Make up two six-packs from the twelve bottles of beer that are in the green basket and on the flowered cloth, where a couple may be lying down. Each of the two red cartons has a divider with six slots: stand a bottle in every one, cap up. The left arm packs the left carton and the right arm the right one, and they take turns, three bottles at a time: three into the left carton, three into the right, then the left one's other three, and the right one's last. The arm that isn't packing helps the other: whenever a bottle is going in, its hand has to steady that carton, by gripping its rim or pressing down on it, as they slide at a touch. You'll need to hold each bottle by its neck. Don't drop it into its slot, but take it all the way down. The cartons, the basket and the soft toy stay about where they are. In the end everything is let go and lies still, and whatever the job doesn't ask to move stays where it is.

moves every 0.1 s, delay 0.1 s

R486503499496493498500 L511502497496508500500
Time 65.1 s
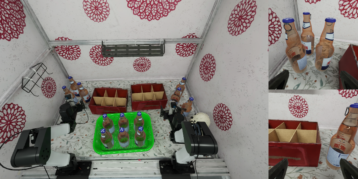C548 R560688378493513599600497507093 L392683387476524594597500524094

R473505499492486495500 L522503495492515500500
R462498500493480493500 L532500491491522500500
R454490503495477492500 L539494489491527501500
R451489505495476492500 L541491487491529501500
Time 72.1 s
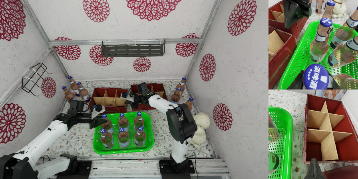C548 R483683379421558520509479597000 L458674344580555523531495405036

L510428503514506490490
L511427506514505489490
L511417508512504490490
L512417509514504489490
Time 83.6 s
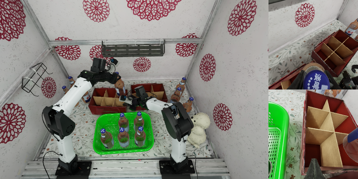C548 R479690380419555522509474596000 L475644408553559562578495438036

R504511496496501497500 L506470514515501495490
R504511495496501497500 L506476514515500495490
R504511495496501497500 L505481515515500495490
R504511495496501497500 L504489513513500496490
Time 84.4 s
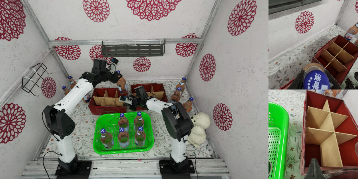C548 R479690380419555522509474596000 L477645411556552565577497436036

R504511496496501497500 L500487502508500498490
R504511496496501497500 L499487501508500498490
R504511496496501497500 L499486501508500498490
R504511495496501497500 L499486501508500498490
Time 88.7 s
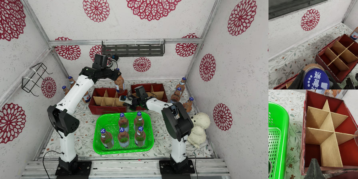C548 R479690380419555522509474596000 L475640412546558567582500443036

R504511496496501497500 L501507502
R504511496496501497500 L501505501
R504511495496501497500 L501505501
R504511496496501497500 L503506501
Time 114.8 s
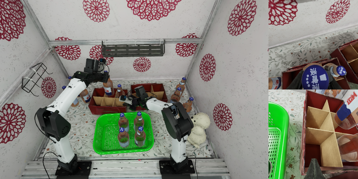C548 R479690380419555522509474596000 L453648413525563574595500468038

R504511496496501497500 L501498505506501498490
R504511495496500497500 L501497503506501498490
R504511496496501497500 L501495501506501498490
R504511496496501497500 L501491500506501498490
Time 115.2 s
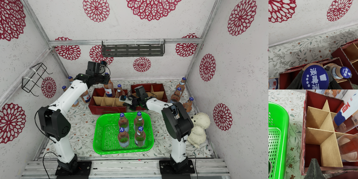C548 R479690380419555522509474596000 L453654414524563573595500468038

R504511495496501497500 L500487499506501498490
R504511495496501497500 L500484499507501498490
R504511496496501497500 L500484498507501498490
R504511496496501497500 L500484497506501498490
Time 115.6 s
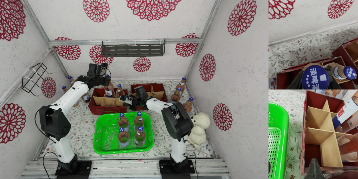C548 R479690380419555522509474596000 L453658414524564573595500468038

R504511496496501497500 L500481497506501498490
R504511496496501497500 L500476497506501498490
R504511495496501497500 L500475497507501498490
R504511496496501497500 L500475497507501498490
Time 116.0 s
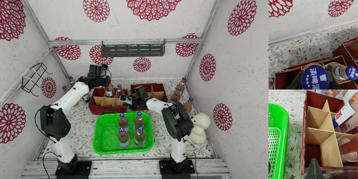C548 R479690380419555522509474596000 L453660414524565572595500468038

R504511495496501497500 L500475497507501498490
R504511495496501497500 L500475497507501498490
R504511495496501497500 L500477497506501498490
R504511496496501497500 L500480497505501499490
R504511496496501497500 L500486499504500499490
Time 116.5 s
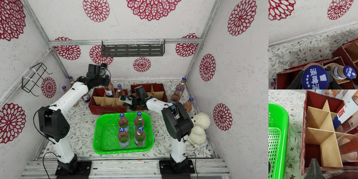C548 R479690380419555522509474596000 L452656414525562574595500468038

R504511496496501497500 L500495501
R504511495496501497500 L501502502
R504511495496500497500 L501505501
R504511495496501497500 L501506501
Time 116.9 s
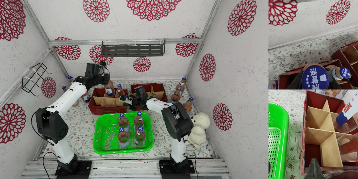C548 R479690380419555522509474596000 L452652414526559577595500468038

R504511496496501497500 L501506501
R504511496496501497500 L501508503500501500490
R504511496496501497500 L501510505502501500490
R504511495496501497500 L502519506
R504511496496501497500 L501525506503500499490
R504511495496501497500 L501529505504500499490
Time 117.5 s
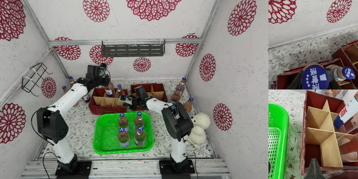C548 R479690380419555522509474596000 L453657414526559576595500468038

R504511495496501497500 L500529505504500499490
R504511496496501497500 L500527503504500499490
R504511496496501497500 L500523504504500499490
R504511496496501497500 L501518505504500499490
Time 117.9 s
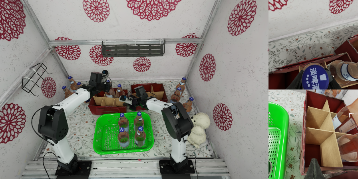C548 R479690380419555522509474596000 L452672413525561575595500468038

R504511495496501497500 L501515504503500499490
R504511495496501497500 L501513505503500499490
R504511496496501497500 L501514504
R504511495496501497500 L500515503500500500490
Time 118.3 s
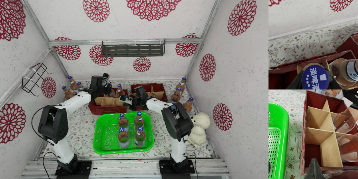C548 R479690380419555522509474596000 L452677413525560576595500468038

R504511496496501497500 L500517502
R504511496496501497500 L498529496493500502490
R504511496496501497500 L496543490488500504490
R504511496496501497500 L496544489487500504490
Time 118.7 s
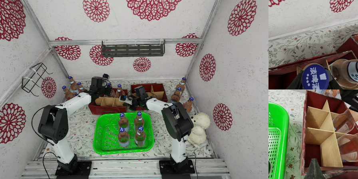C548 R479690380419555522509474596000 L452677413526558577595500468038

R504511495496501497500 L495544488487500504527
R504511495496501497500 L495543487487500504527
R504511496496501497500 L494531484489500503524
R504511495496501497500 L491532475486500505500
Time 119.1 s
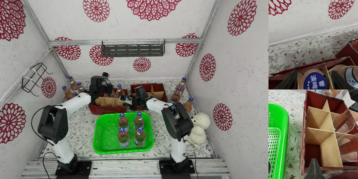C548 R479690380419555522509474596000 L453672416527550582595501468063

R504511495496501497500 L489534469483500506500
R504511495496501497500 L488539468481500506500
R504511496496501497500 L486543462475500508500
R504511495496501497500 L485545457470500510500
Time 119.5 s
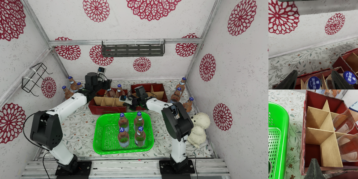C548 R479690380419555522509474596000 L452654413530536588595501468063

R504511496496501497500 L487561462467500511500
R504511496496501497500 L489572471466500511500
R504511496496501497500 L492584479467500511500
R504511496496501497500 L493592482466500511500
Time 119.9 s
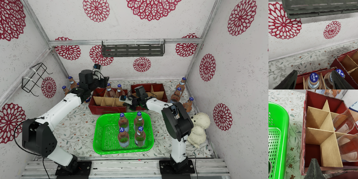C548 R479690380419555522509474596000 L450644408530535589595501468063

R504511496496501497500 L493591483467500511500
R504511495496501497500 L493590484468500510500
R504511495496501497500 L494586485469500510500
R504511496496501497500 L494579484472500509500
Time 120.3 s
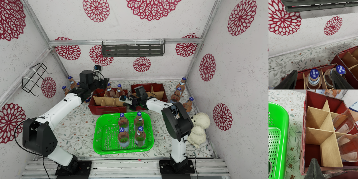C548 R479690380419555522509474596000 L450649407529541587595501468063

R504511496496501497500 L500559469476507509500
R504511495496500497500 L506535456481515507500
R504511495496501497500 L508515456486516505500
R504511496496501497500 L511502450490519504500
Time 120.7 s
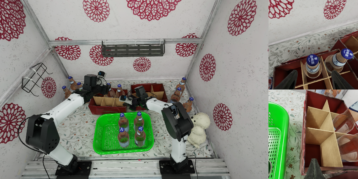C548 R479690380419555522509474596000 L451663403531555577593501462063

R504511496496501497500 L512499444491521504500
R504511495496501497500 L510505448490519504500
R504511495496501497500 L511509445489520504500
R504511495496501497500 L511512442489521504500
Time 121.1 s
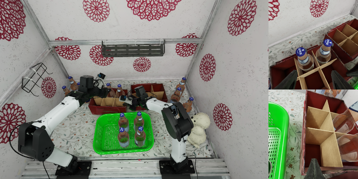C548 R479690380419555522509474596000 L454659393543555572585503447063

R504511496496501497500 L509514447489518504500
R504511495496501497500 L510511444490519503500
R504511495496501497500 L513509442491520503500
R504511496496501497500 L511511449490517503500
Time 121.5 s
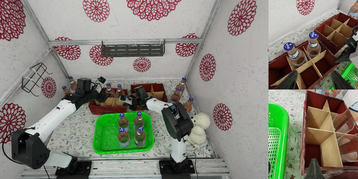C548 R479690380419555522509474596000 L456659383552557563575503434063

R504511496496501497500 L515511446490518503500
R504511496496501497500 L517512445491520504500
R504511496496501497500 L513514450490516504500
R504511496496501497500 L514512447490518503500
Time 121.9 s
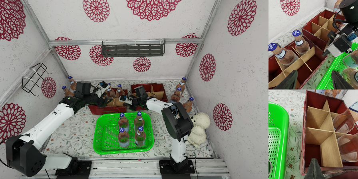C548 R479690380419555522509474596000 L461658373561558554564504423063

R504511496496501497500 L515512445491519503500
R504511495496501497500 L512513451490516503500
R504511495496501497500 L512513450491517504500
R504511496496501497500 L509512453491516504500
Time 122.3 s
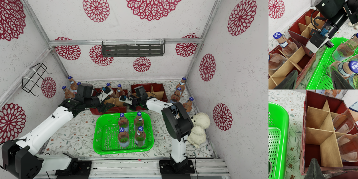C548 R479690380419555522509474596000 L467658364568558544551505414063

R504511495496501497500 L509513451491516504500
R504511496496501497500 L505512458490512503500
R504511496496501497500 L503512461490510503500
R504511495496501497500 L502512464490509503500
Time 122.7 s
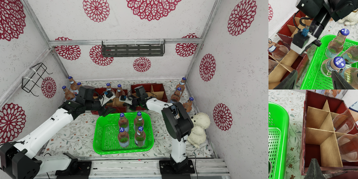C548 R479690380419555522509474596000 L471659357573559536540506409063

R504511495496501497500 L502512464490509504500
R504511496496501497500 L501511466491509504500
R504511495496501497500 L499510467491508503500
R504511495496501497500 L499510468491507503500
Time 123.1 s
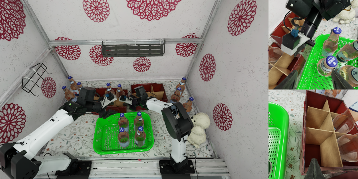C548 R479690380419555522509474596000 L473659353574559531535506406063

R504511495496501497500 L499510468491507503500
R504511495496501497500 L499510468491507504500
R504511496496501497500 L497510471490506504500
R504511495496501497500 L496510474490505504500
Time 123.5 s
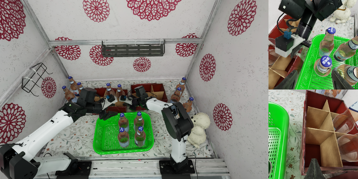C548 R479690380419555522509474596000 L474659350576559528530507405063

R504511496496501497500 L495510476490504504500
R504511496496501497500 L495509477491503503500
R504511495496501497500 L495509478491503503500
R504511496496501497500 L495509478491503503500
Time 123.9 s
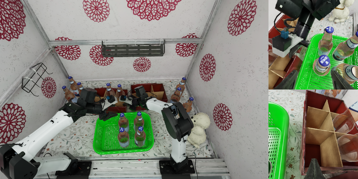C548 R479690380419555522509474596000 L474660349576559527529506405063

R504511496496501497500 L495509480491502503500
R504511496496501497500 L495510484492501504500
R504511496496501497500 L495510488493501504500
R504511495496501497500 L496509492494500503500
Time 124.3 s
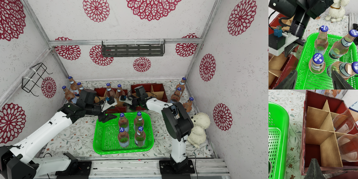C548 R479690380419555522509474596000 L474660345576561523527503404063

R504511495496501497500 L497506496496500502500
R504511496496501497500 L498503499
R504511496496501497500 L499501500
R504511496496501497500
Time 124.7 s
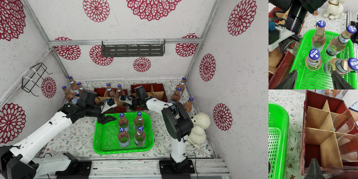C548 R479690380419555522509474596000 L473662343575563520526499404063

R504511495496501497500 L501499502
R504511495496501497500 L500499502
R504511496496501497500 L501499502
R504511496496501497500 L501499502
R504511496496501497500
R504511495496501497500 L501499502
R504511496496501497500 L501499502
R504511495496501497500 L500499502
R504511495496501497500 L500499502
R504511496496501497500
R504511495496501497500
R504511496496501497500 L511507508503499498500
R504511496496501497500 L521515515506498496500
R504511496496501497500 L522518516505497496500
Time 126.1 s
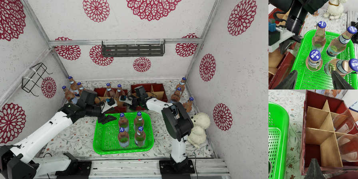C548 R479690380419555522509474596000 L474662344576562521526500403063

R504511496496501497500 L520527513502496499500
R504511496496501497500 L519529512501496500500
R504511496496501497500 L515527509501497500500
R504511495496501497500 L511528505499497502500
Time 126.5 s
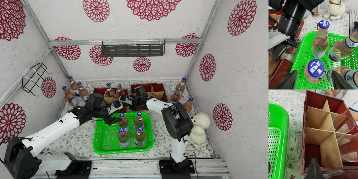C548 R479690380419555522509474596000 L481671346577561520525501403063

R504511496496501497500 L507525503498497502500
R504511495496501497500 L504517502499497502487
R504511496496501497500 L500512502499497502487
R504511496496501497500 L498506502499497502492
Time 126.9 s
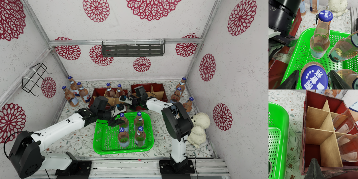C548 R479690380419555522509474596000 L484678346576562519524500403055

R504511495496501497500 L498505502499497501500
R504511495496501497500 L498505502499497501500
R504511496496501497500 L498505502499497502500
R504511496496501497500 L498505501499498502460
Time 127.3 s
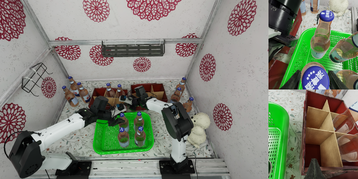C548 R479690380419555522509474596000 L484678347576562520525500403051

R504511496496501497500 L498505500499498501460
R504511495496501497500 L498504500500499501461
R504511495496501497500 L498504500500499501462
R504511495496501497500 L498504500499499502462
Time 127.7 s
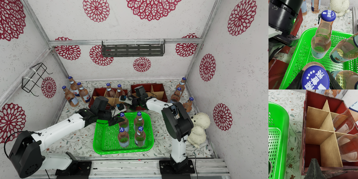C548 R479690380419555522509474596000 L484678347576562520526500403038

R504511496496501497500 L498504499499500502462
R504511496496501497500 L503487501503501497490
R504511495496501497500 L509469504508503492490
R504511495496501497500 L509452505510503490490
R504511496496501497500 L510435507512503488490
R504511496496501497500 L502420503508502492490
R504511496496501497500 L503421503509502491490
